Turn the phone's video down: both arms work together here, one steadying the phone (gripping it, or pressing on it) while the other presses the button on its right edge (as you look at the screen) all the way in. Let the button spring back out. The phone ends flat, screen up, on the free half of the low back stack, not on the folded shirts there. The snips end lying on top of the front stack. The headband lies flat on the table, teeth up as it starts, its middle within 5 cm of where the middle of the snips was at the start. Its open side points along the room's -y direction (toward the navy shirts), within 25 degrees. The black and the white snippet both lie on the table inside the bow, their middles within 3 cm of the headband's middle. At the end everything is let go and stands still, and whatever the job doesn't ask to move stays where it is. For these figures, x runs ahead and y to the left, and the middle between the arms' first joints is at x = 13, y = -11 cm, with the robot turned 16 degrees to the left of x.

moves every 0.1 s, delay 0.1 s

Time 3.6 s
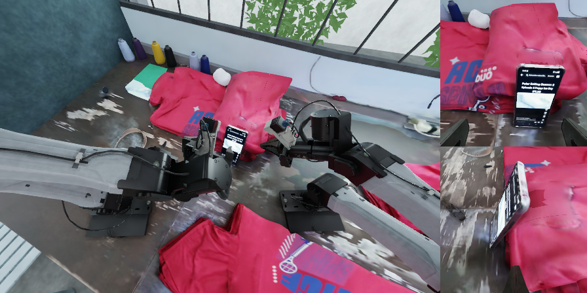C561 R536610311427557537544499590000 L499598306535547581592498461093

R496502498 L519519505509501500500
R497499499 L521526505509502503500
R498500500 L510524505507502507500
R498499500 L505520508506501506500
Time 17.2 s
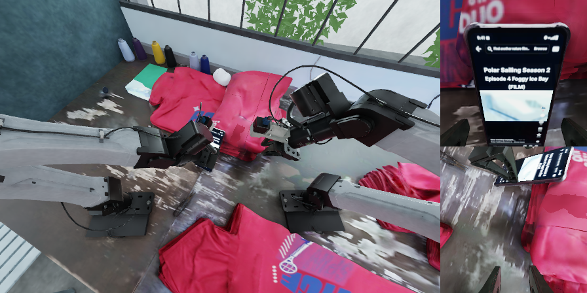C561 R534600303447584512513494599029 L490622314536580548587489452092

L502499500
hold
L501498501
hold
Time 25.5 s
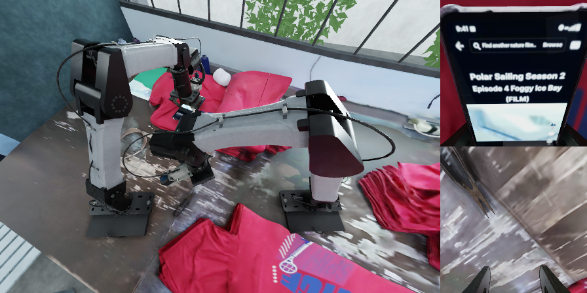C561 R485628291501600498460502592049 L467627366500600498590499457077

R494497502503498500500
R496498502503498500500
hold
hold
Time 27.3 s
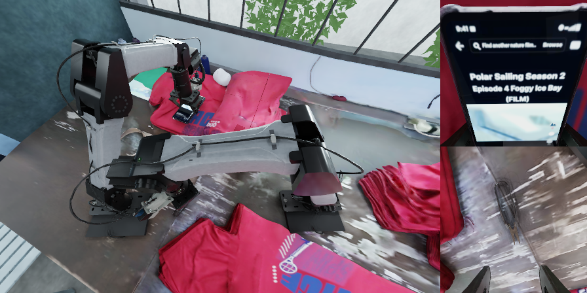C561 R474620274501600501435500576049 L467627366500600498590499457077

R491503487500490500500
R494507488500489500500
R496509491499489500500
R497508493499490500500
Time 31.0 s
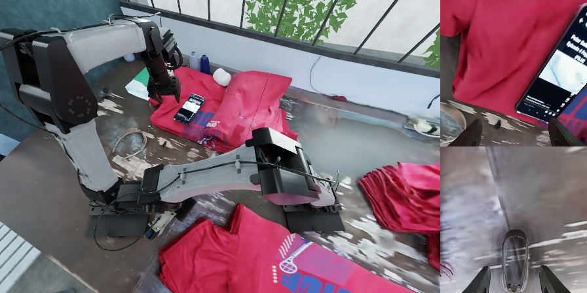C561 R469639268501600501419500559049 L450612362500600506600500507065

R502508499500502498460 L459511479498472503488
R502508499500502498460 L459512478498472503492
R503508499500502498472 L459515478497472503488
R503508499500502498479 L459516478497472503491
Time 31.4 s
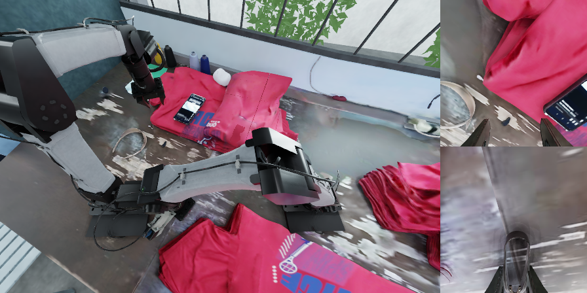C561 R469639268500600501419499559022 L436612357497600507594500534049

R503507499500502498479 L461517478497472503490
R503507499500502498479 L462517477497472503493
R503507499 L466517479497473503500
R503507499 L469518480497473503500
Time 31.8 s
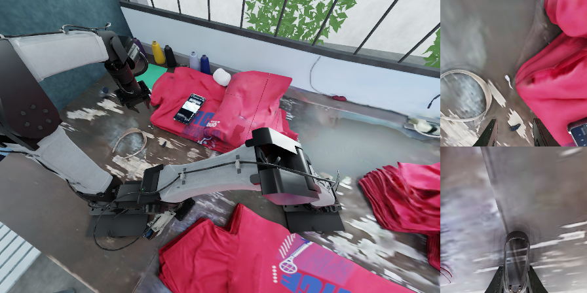C561 R469639268500600501420499560022 L423614353494600507580501559036

R504498499 L473519481496473503500
R504488499 L475519480496472503500
R505476497 L477518482496472503500
R504465496 L479518482496471503500
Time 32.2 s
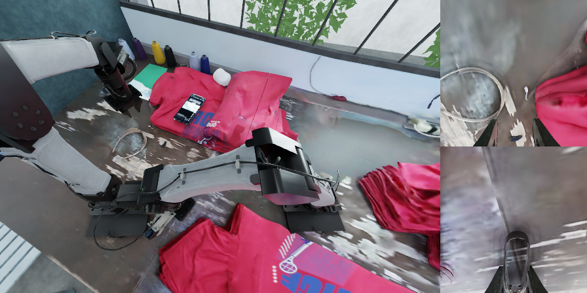C561 R470639268502600501420501560022 L414617350490599505562502579036

R500454493500500504490 L483517484496474503500
R496446491500500507490 L487517485496477503500
R496442490500500509490 L491516486496481502500
R491441492500500511490 L493516486495485502500
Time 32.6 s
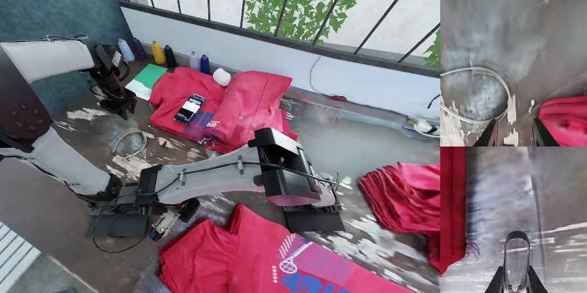C561 R476635267511599502421508560022 L409618348487599504541502591036

R489449495499500512490 L492518485495481502500
R489459497500500511490 L490520485494477502500
R491466497500500509490 L489522484493473503500
R491468498500500509490 L490524484493472503500
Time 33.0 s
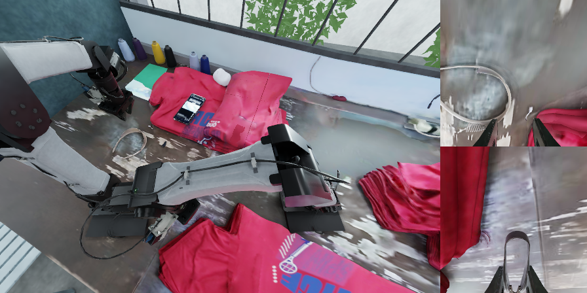C561 R476629266509600502420506560022 L407619348486599503524501597036

R491468498500500509490 L494524485492479502500
R491468498500500509490 L495525484491479502500
R491471498500500508490 L495525484490477501500
R493479498500500506490 L495526485490473502500
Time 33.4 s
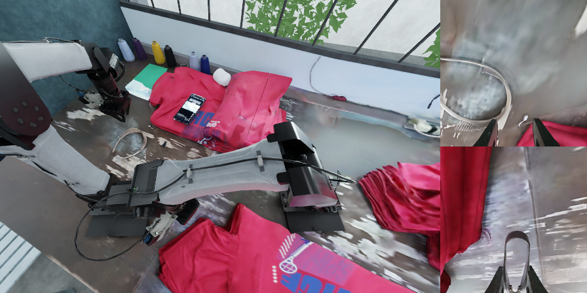C561 R474625266505600501420503560022 L405620347485599500502500600036

R497491500 L495524486491471502500
L497521489492471502500
R501503501 L497518491493470502500
R501503501 L498516493493478502500
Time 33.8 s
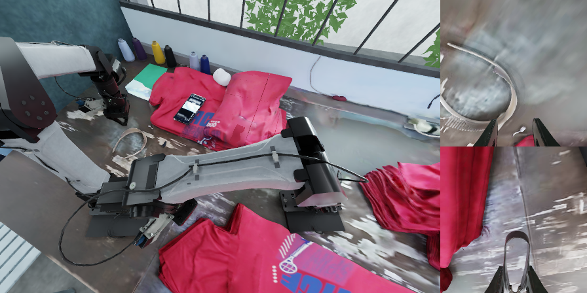C561 R473621265500600501420500560022 L404624345485599493476504597036

R501503501 L499515492493486501500
R501503501 L500514492494493501500
R501503501 L500513492493496500500
R501503501 L500513491493497500500
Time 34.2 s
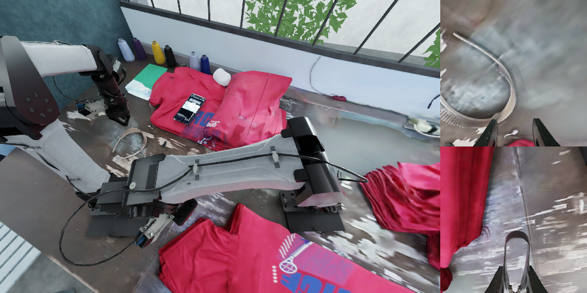C561 R473621265500600501420500560022 L404624345485598491464503593036

R501503501 L500513492493498500500
R501502500 L500511493494498500500
R501502500 L500507494496499500500
R501503500 L499503497
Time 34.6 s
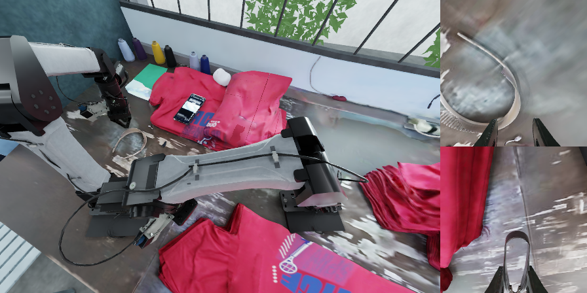C561 R473621265500600501420500560022 L404627344486598486462508592036

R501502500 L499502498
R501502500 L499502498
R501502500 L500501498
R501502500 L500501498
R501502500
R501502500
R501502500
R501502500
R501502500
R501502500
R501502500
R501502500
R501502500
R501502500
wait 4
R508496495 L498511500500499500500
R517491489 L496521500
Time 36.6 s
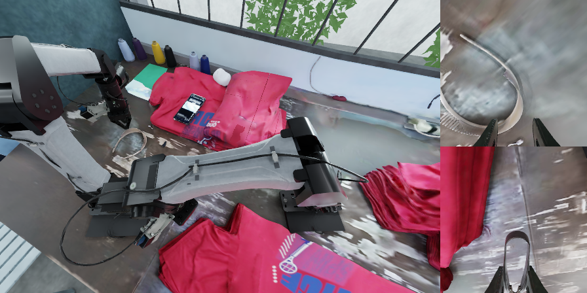C561 R474621265502600501420501560022 L403628343486598484461509592036

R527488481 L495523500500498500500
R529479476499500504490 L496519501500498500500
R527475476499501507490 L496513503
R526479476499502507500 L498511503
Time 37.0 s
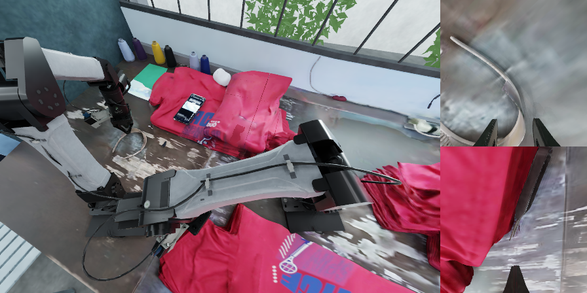C561 R485623260508600503420505559000 L402635342486597482459511591036

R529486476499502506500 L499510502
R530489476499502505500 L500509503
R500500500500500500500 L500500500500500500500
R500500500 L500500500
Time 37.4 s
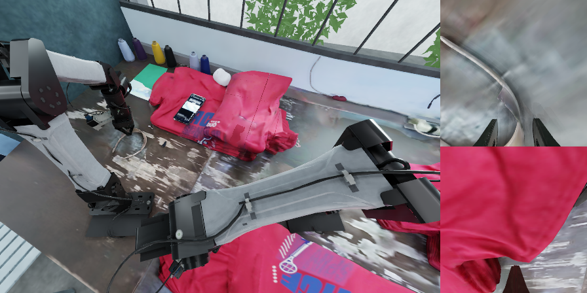C561 R495621252506600503419503559000 L402638341486597482459511590036

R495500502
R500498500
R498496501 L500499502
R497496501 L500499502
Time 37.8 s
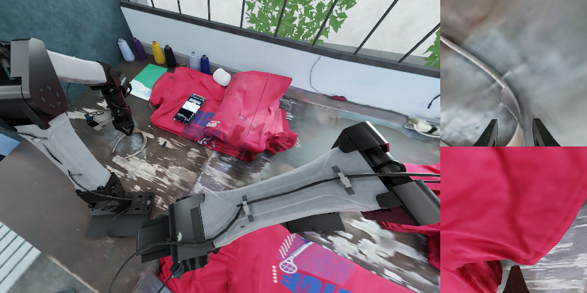C561 R495622252508600504420504559000 L402638341486597482459511590036

R497495501 L500499502
R497495501
R497495501499500502536
R497495500499499502536
R498495500499499502520
R498495499
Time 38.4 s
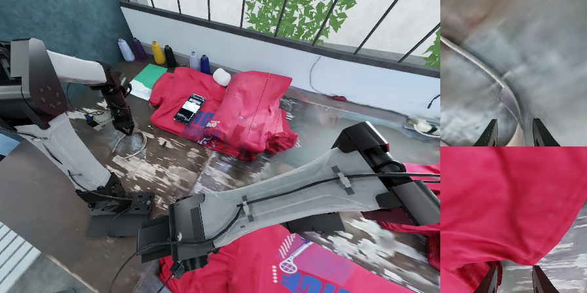C561 R495622252508600504420504559035 L402638341486597482459511590036

R498496499
R499497500
hold
hold
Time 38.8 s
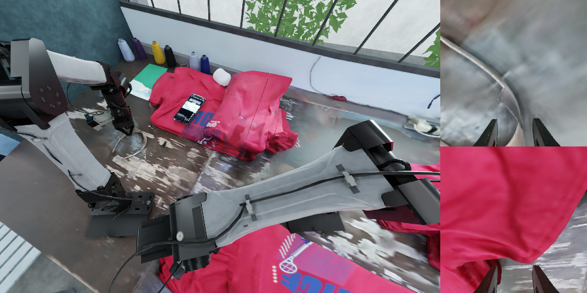C561 R495621252506600503419503559035 L402638341486597482459511590036

hold
hold
R486494499499507500500
R472488498499513500500
R470489497499514501500
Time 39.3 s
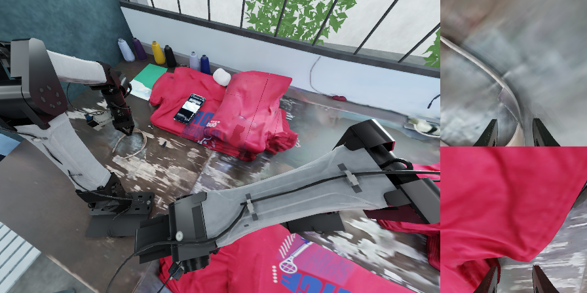C561 R493619252504600503420502559035 L402638341486597482459511590036

R467502496498517498500
R467511496498519495500
R468513496498517496500
R469514496498518497500
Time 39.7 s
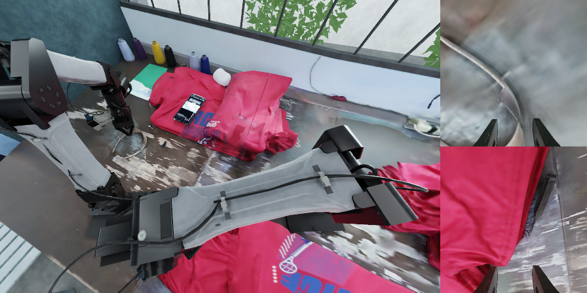C561 R481615251502600500429501570035 L402638341486597482459511590036

R470513495498517497500
R469513495498517497500
R480515498499514496500
R485519501499511496500
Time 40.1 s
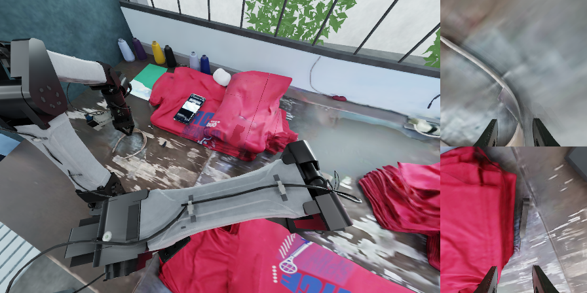C561 R471616249501600498439502579035 L402638341486597482459511590036

R489521503499509496500
R490522504499508496500
R492523504500508496500
R493521503500507496500
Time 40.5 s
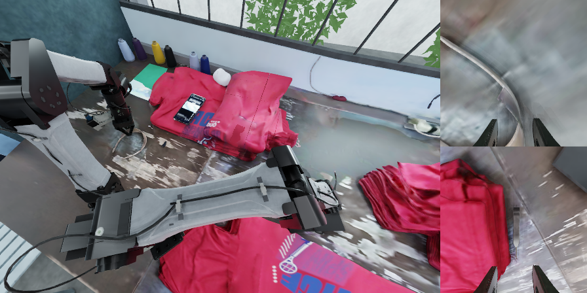C561 R468619250501600497444503583035 L402638341486597482459511590036

R492520502500506496500
R491520502500506497500
R493520503500506497500
R495519503500505496500
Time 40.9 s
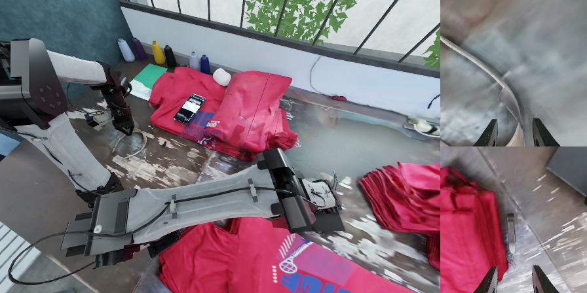C561 R466621251502600497447503585035 L402638341486597482459511590036

R495517502499504497500
R496516502499504497500
R498515501500504497500
R498515500500503497500
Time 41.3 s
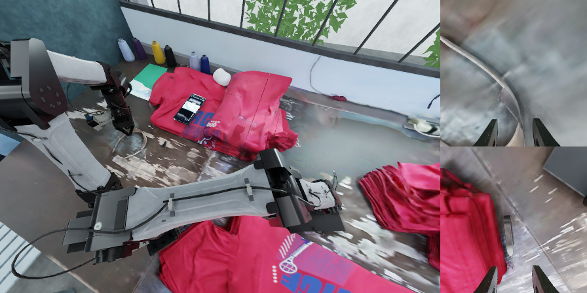C561 R465622251502600497448503586035 L402638341486597482459511590036

R498515500500503497500
R498515500500503497500
R498513500500502497500
R499507500
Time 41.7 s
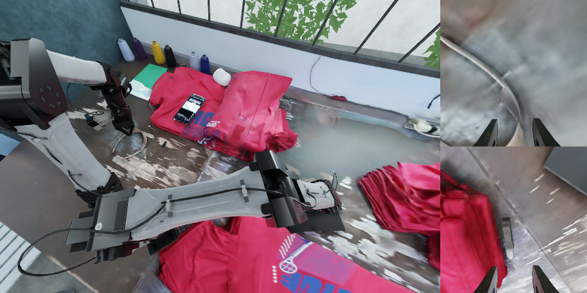C561 R465624251504600497450504586035 L402638341486597482459511590036

hold
hold
hold
hold
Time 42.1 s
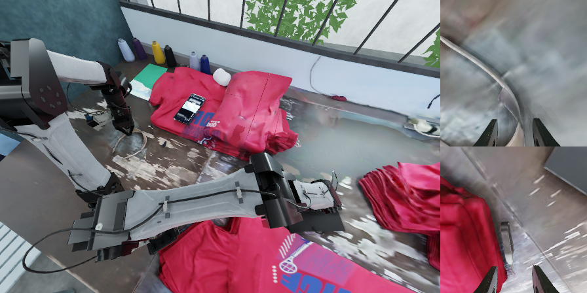C561 R465625251504600497451505587035 L402638341486597482459511590036

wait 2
R502510502500498500506
R504520503500497500506
R510525505500495499500
R514520505500493498500
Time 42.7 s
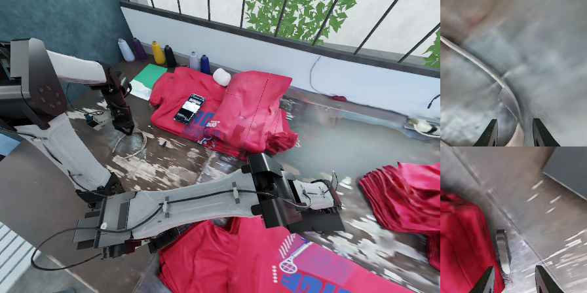C561 R464630251504600497451505587041 L402638341486597482459511590036

R510510503500494500500
R505502501500495502500
R503497500500496502500
R503495500500497502500
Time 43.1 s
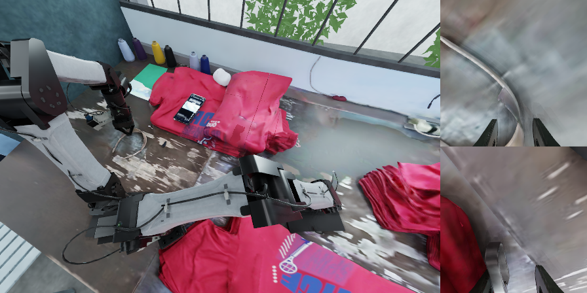C561 R467638253507600497448506585041 L402638341486597482459511590036

R502493500500497502500
R503493500500497502500
R501492503500497502500
R500491506500498502500
R498490508500498502500
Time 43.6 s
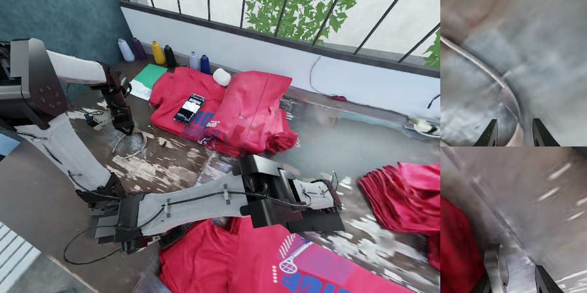C561 R466638253507600497448506585041 L402638341486597482459511590036

R496489508500498502500
R496489506500497502500
R495489505500497502500
R497492505500497501500
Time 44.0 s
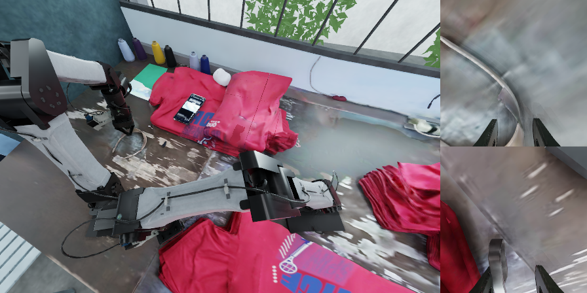C561 R465637255505600497448505585041 L402638341486597482459511590036

R497494504500497501500
R499497503
hold
hold
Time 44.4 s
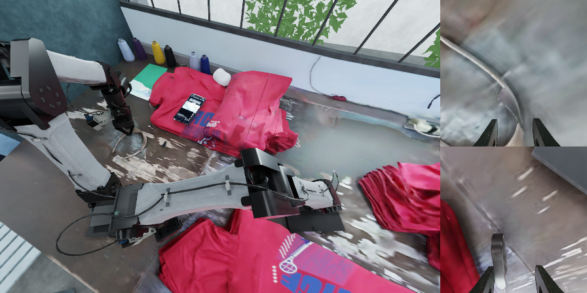C561 R464635256504600497448505585041 L402638341486597482459511591036

hold
hold
hold
hold
